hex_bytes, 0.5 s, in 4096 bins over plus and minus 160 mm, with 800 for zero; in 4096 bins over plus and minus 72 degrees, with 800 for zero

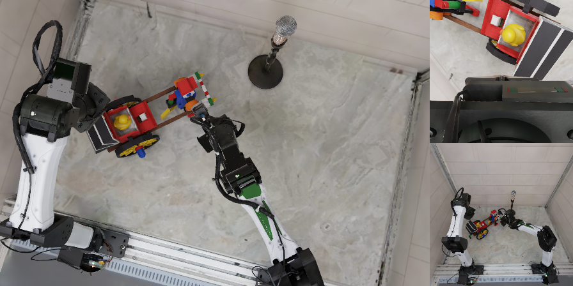R -22 976 204, -37 57 74, -84 14 -53, 0. L -286 853 208, 4 95 30, -66 25 -71, 0. Camera 1139, 0 99 13, 100 0 0

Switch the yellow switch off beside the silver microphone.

800800800800800800FFF81680C80680080E802FFF
